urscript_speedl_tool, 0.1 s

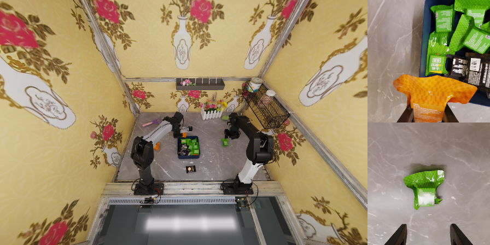R 367 785 482, 1 100 3, 100 -1 -6, 48. L -37 745 492, 23 95 22, 12 20 -97, 32. Camera 882, -1 77 64, 100 1 0

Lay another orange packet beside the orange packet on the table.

speedl(in_tool([0.000, 0.000, 0.000, 0.00, 0.00, 0.00]), a=5) # right
rq_move(122) # right
speedl(in_tool([-0.139, 0.021, -0.037, -0.14, -0.18, 0.01]), a=5) # left
rq_move(178) # left
